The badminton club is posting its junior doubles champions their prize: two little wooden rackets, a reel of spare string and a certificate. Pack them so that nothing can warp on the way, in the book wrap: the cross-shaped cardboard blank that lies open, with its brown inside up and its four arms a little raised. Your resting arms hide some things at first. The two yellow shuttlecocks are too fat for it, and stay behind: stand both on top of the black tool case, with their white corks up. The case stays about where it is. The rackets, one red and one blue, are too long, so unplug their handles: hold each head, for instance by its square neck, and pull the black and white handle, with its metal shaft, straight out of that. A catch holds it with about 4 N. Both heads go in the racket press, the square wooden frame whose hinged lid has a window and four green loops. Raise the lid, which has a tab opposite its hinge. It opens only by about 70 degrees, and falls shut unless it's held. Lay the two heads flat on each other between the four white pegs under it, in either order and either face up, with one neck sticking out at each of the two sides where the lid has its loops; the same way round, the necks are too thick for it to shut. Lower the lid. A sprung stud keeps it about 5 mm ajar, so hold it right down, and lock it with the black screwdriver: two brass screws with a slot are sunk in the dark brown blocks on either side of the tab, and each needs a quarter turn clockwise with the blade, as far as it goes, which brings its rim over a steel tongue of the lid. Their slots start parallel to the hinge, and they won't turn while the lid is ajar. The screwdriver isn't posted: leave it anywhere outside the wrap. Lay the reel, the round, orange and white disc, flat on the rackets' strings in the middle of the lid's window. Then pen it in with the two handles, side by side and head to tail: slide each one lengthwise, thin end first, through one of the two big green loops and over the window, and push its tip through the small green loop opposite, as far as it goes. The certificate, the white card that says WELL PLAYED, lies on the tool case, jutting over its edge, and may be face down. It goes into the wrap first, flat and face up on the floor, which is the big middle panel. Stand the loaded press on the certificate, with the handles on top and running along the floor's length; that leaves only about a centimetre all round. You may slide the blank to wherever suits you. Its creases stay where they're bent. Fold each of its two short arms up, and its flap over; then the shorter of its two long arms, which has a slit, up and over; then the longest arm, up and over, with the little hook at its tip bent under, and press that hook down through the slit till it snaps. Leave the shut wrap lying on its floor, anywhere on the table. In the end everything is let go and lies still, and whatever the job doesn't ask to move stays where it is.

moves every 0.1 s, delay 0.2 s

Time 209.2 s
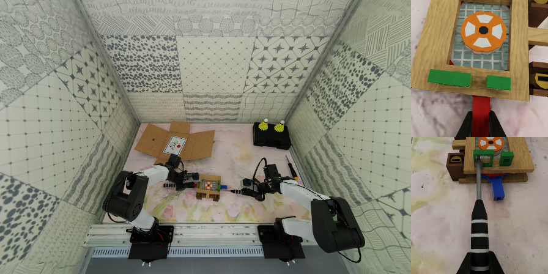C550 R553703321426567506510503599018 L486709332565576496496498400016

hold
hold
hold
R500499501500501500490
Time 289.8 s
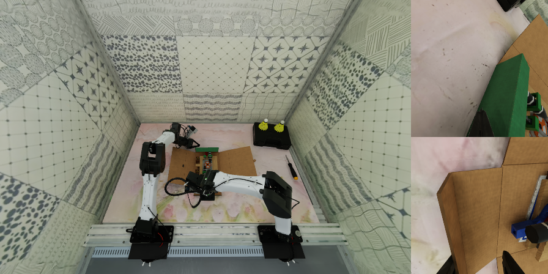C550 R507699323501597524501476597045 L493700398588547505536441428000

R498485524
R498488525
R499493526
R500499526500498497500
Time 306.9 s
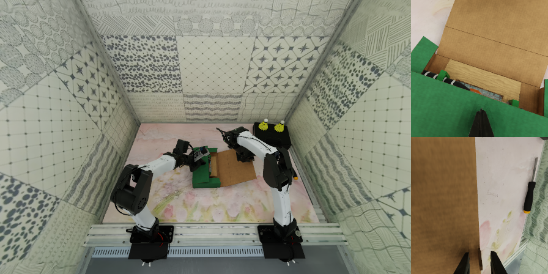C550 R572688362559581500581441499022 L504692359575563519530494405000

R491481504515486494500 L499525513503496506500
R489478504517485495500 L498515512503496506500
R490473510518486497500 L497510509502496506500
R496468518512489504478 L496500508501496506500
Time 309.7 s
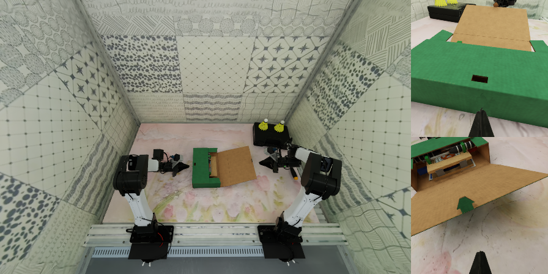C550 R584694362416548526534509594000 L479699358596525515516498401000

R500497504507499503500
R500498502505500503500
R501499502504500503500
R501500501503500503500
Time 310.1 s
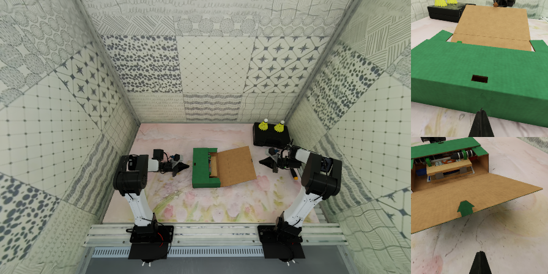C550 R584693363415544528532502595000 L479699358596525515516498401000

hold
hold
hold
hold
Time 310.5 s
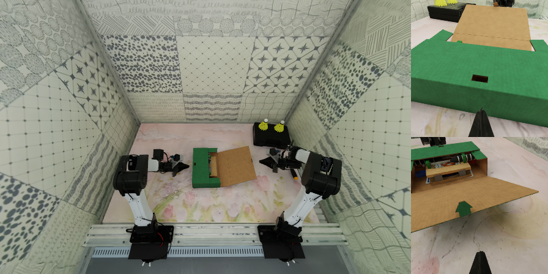C550 R584693363414541529532500595000 L479700358595526515516498401000

hold
hold
R495502499 L503500500
R490504499 L505499499
R480506500 L510499498
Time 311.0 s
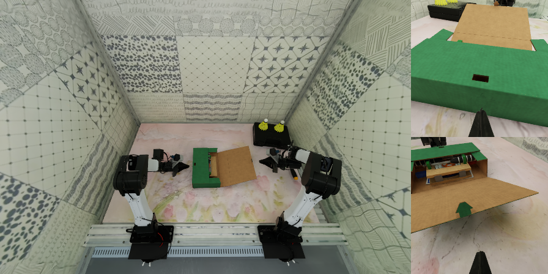C550 R584693363414541529532500595000 L479700358595526515516498401000

R472506503500499499500 L514499497
R465496506 L516499495500499499500
R467486509503500497500 L514497497
R470469511503502496500 L508494500
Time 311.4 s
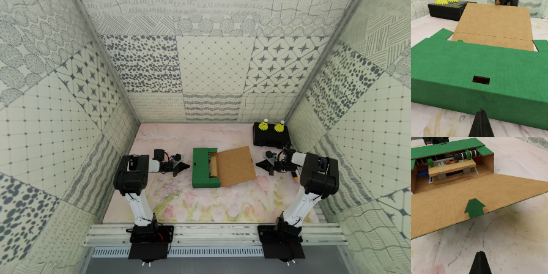C550 R576698361413541526531505595000 L481701358595527515516497401000

R472457511502503494500 L505492502503499500500
R472452510501503494500 L503493500
R468451508500503494500 L503494498
R465453507499503495500 L504494498
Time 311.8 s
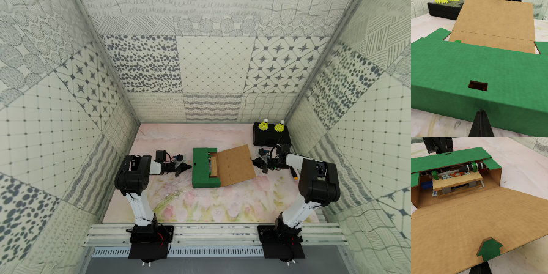C550 R566688361413543526530502595000 L482701358595527516518496402000

R462453509500503495500 L504493498
R459455510501504496500 L503493498
R456457510501504496500 L502494499
R453461510502505496500 L501496500
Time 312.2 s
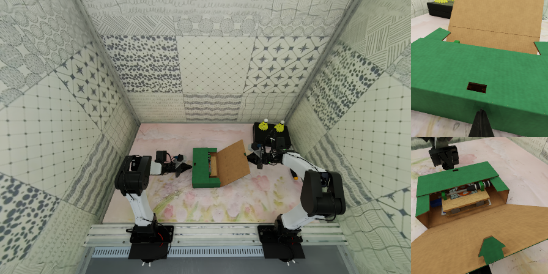C550 R554677360414546523528505596000 L483700358595527516518497402000

R451462511503505496500
R449465511505505497500
R448468512505506497500
R449473513506506498500
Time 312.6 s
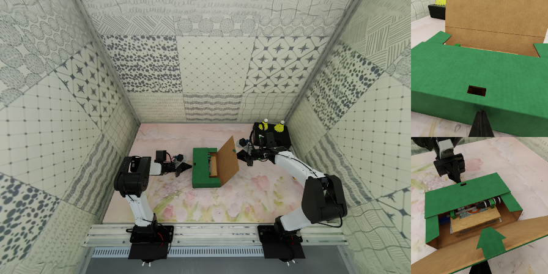C550 R538671359416551520527507596000 L483700358595527517518498402000

R449477514506506499500
R452484515506506500500
R453489516506506501500
R456495516507507501500
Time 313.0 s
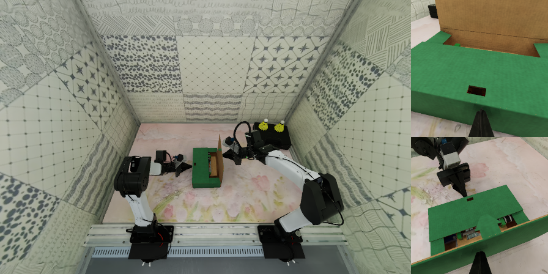C550 R523669358418554519527507596000 L483700358595527517518498402000

R457499516507507501500
R460503516507506501500
R461506516507506502500
R464509516507506502500
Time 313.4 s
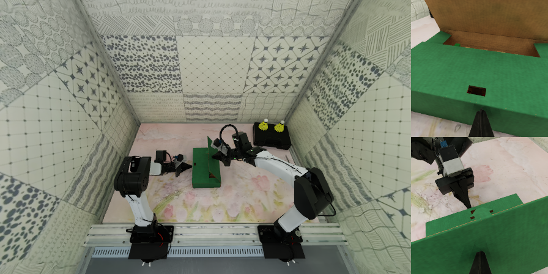C550 R510674358419556519527507596000 L483700358595527517518498402000

R466512516507506502500
R470511516507506502500
R474511515508506503500
R478509514508505503500
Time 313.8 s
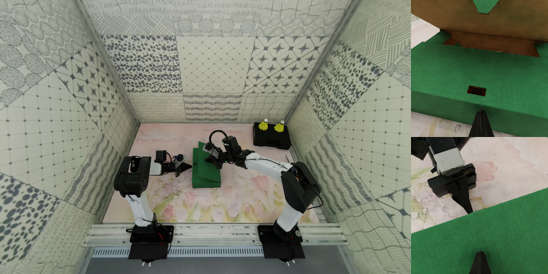C550 R502683358420557519528507596000 L483700358595527517518498402000

R482510513507505503500
R486509511506505502500
R489508509505505501500
R491503508504505501500
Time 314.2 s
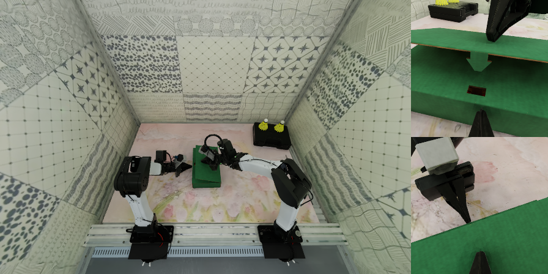C550 R497687360419555521528505596000 L483700358595527517518498402000

R493500507504505500500
R495499506504504500500
R495499506503504500500
R495499506503504500500
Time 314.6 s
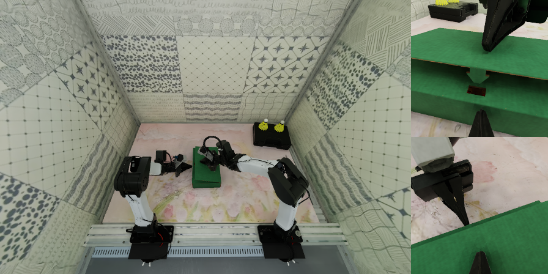C550 R496688360419555522529504596000 L483700358595527517518498402000

R495498506503504500500
R496498505503503500500
R497498504502503501500
R498498503
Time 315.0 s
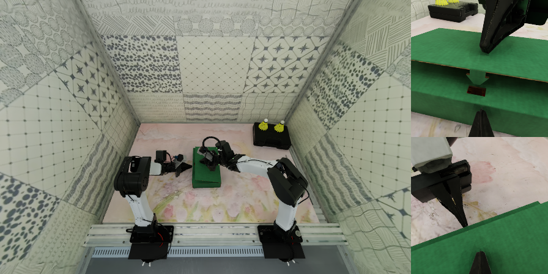C550 R495689361420555524531503595000 L483700358595526517518498402000

R499498502
R500498501
R500498500
R500498500
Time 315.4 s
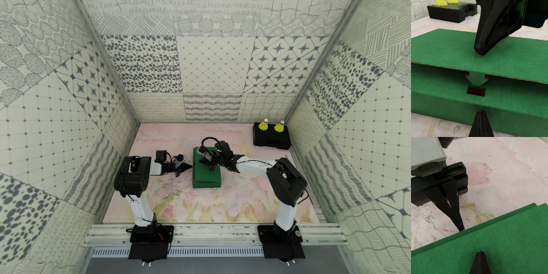C550 R495689362421555527533502594000 L483699358595526516517498402000

R500498500
R500498500
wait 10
R497497500
R495496500
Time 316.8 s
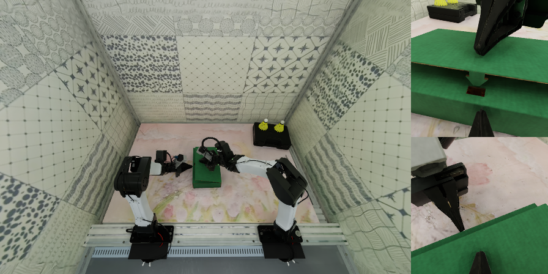C550 R495689362420554526533502595000 L483699358595526516517498402000

R492496500
R488497500
R488502501
R490507503
R494513504
R496518503
R498521500 L496500500
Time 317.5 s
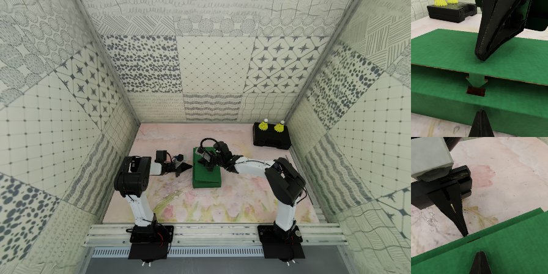C550 R492689361419553526532502595000 L483699358595526516517498402000

R501524497 L493501500
R503526494498501497500 L481501499
R504528493497501496500 L472501498
R504527493496501495500 L475502496
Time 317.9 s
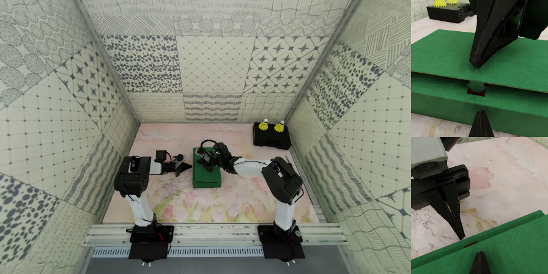C550 R492691362418550527532500595000 L482699358595526516517499401000

R505530491496501495500 L481505490497501499500
R506533489495501495500 L486509486495502499500
R508537487495501494500 L491509488495502499500
R508541486494501493500 L494509491494501499500
